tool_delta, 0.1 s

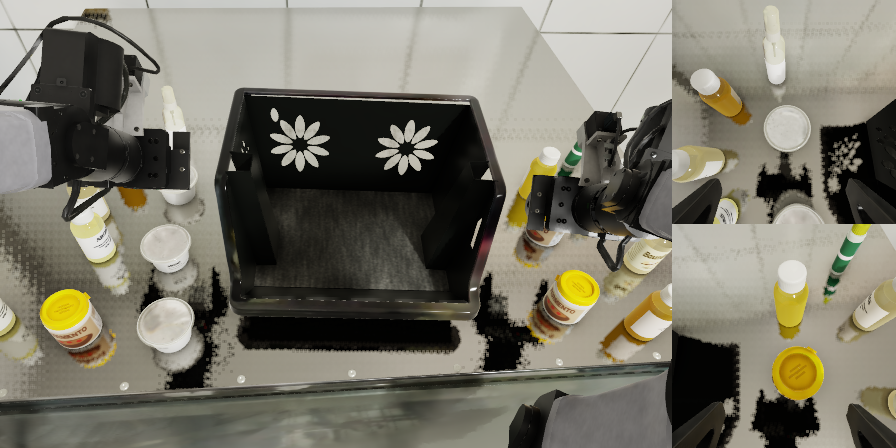R 334 460 429, 9 73 67, 99 -1 -12, 87. L -222 428 453, -1 73 68, 100 0 2, 92. Camera 556, 4 76 64, 100 -5 0

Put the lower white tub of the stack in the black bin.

R516507510499512501499 L511502529501512498500
